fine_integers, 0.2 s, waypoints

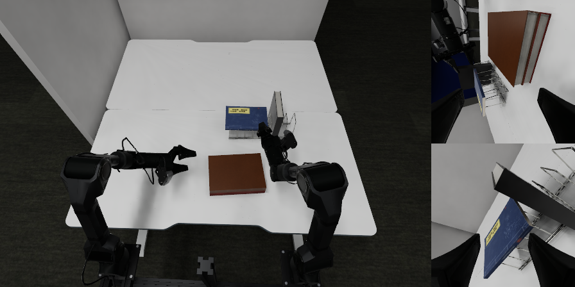R 477 -207 157, 97 13 -23, -14 -49 -86, 64. L 343 95 124, 24 -88 -40, -10 39 -92, 98. Camera -119 -43 964, 55 4 -84, 4 -100 -2
47671,-20725,15685,-17974,9268,-13145,6439,34303,9499,12431,-3254,24970,-16292,9780

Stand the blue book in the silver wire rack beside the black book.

47985,-18901,15384,-16664,10392,-11315,7034,34278,9471,12432,-3247,24973,-16291,9824
